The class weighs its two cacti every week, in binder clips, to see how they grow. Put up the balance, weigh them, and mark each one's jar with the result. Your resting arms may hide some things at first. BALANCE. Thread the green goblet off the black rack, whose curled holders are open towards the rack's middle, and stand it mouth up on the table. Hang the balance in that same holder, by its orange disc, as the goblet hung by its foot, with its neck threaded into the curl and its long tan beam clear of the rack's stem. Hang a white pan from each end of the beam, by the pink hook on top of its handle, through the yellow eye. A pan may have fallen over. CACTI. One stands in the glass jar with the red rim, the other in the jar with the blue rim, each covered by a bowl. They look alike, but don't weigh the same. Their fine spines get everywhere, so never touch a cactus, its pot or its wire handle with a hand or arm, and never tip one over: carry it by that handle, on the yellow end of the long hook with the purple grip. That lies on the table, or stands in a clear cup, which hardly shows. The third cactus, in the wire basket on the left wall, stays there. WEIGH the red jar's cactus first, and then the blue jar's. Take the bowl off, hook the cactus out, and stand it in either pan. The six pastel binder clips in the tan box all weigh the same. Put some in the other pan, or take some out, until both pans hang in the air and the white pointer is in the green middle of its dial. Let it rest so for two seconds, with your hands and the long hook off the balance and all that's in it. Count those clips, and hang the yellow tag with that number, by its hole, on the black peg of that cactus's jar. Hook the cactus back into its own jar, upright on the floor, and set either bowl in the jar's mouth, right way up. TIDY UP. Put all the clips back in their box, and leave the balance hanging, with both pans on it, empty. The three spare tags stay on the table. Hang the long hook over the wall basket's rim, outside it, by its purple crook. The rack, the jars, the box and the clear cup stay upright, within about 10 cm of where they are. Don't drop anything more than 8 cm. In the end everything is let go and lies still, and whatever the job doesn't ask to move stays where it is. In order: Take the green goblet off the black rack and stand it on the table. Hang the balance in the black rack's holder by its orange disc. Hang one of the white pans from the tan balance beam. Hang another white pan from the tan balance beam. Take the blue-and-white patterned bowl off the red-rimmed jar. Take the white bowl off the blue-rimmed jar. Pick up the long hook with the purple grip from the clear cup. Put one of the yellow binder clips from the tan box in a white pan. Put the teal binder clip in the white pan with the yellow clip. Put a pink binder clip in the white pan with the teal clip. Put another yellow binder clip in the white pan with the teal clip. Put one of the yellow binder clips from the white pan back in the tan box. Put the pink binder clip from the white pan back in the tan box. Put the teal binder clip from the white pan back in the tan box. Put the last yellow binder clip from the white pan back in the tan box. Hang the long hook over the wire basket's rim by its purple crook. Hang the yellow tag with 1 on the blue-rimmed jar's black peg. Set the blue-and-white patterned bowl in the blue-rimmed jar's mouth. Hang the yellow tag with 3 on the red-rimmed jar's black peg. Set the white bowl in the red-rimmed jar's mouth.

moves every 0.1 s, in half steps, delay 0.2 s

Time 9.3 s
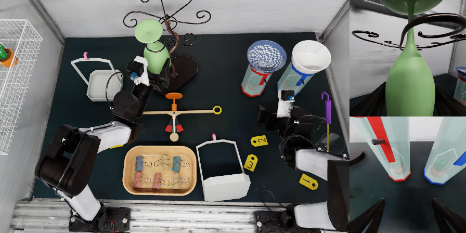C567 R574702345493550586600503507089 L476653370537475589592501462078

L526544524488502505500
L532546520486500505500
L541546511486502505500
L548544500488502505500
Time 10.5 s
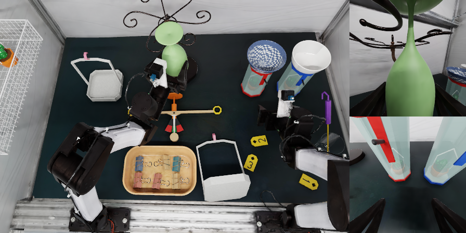C567 R574702345493550586600503507089 L491658365540479589591499459078

L496496426
L496500426
L496508426
L479522439491496515500
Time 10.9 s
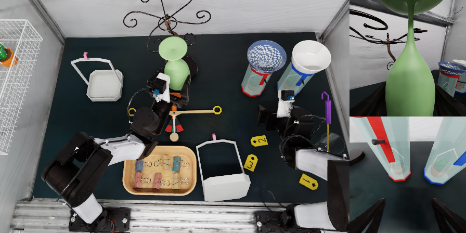C567 R574702345493550586600503507089 L492657353540479589591499459078

L460534453484496527500
L443544466477496542500
L438562473472498550500
L436584477464498559500
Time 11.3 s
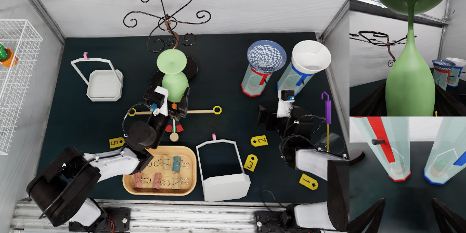C567 R574702345493550586600503507089 L488655343540482590591504459078

L438602477459502565500
L438606475455504566500
L434606473453504566500
L430608471451504566500
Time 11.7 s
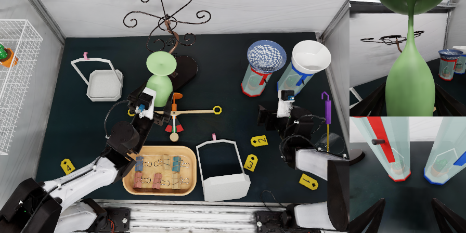C567 R574702345493550586600503507089 L475656340539499592590519462078

L430608469449506566500
L426596469449504564500
L424578470450504560500
L422564470452504558500
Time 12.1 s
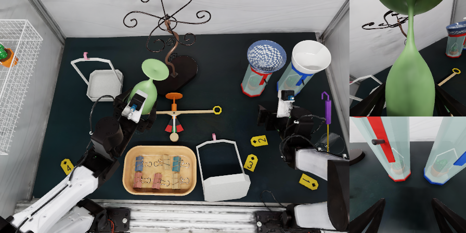C567 R574702345493550586600503507089 L462664337534525591584536459078

L417560468452504556500
L421560466452504554500
L431556465455504547500
L443550466461506541500
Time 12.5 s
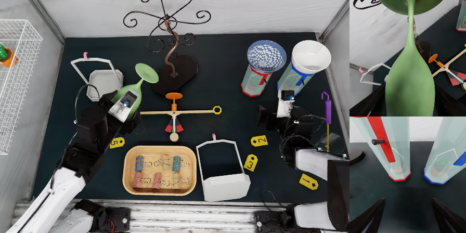C567 R574702345493550586600503507089 L447666335521548585573550454078

L466544472470506528500
L470538476474506522500
L474532480475504520500
L471526486477502518500
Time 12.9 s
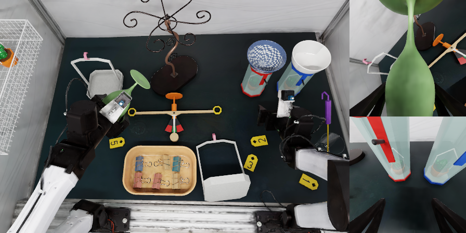C567 R574702345493550586600503507089 L441669333515559580566554448078

L477522488481502515500
L477526488481502513500
L479526488481500513500
L477524490481500513500
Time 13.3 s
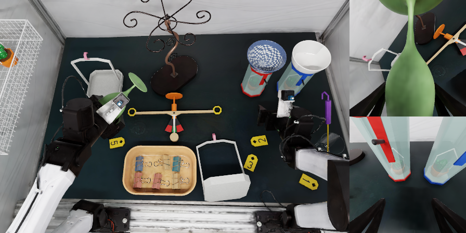C567 R574702345493550586600503507089 L437669332510564576562556445078

L479522492483500513500
L483522491485500511500
L489522491486500507500
L493522492488500505500
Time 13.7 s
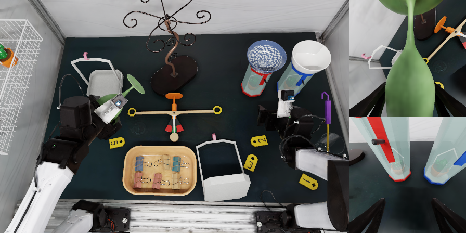C567 R574702345493550586600503507089 L435670331508567574559557443078

L494520494488500503500
L494518494490500503500
L494518494490500503500
L498516496492500503500
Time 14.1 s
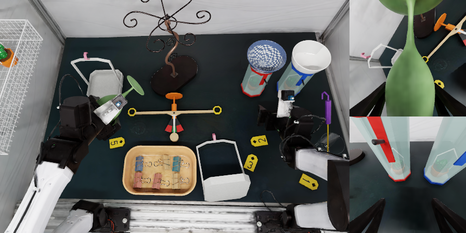C567 R574702345493550586600503507089 L434670331507568573559556442078

L500510496494500502500
L500504498
hold
hold
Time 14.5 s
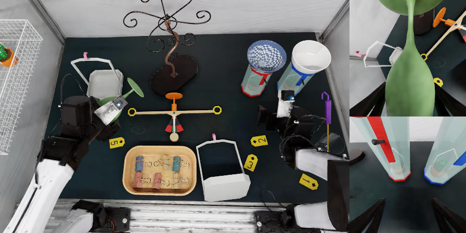C567 R574702345493550586600503507089 L434672330506571570558555440078

hold
L472500498491498513500
L441500494482496527500
L417498490475494538500
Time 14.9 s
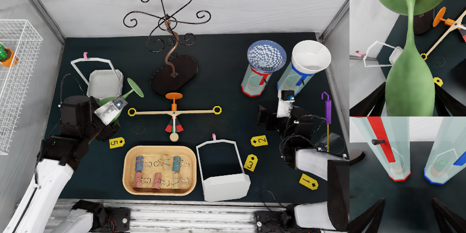C567 R574702345493550586600503507089 L434672330506571570558555440078

L408504483469496544500
L410510477465498547500
L412514474463498547500
L412512474462498549500
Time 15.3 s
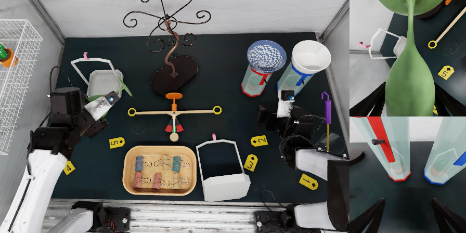C567 R574702345493550586600503507089 L419670331486578561548559435078

L412508474462496549500
L414506476462496549500
L414504476462496549500
L416504476462496549500
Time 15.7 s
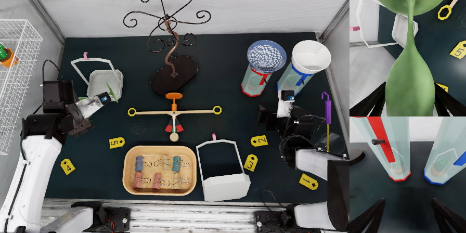C567 R574702345493550586600503507089 L408670330469582549537558427078

L418502476464496549500
L432502479467496543500
L444502480471496536500
L452500481474496532500
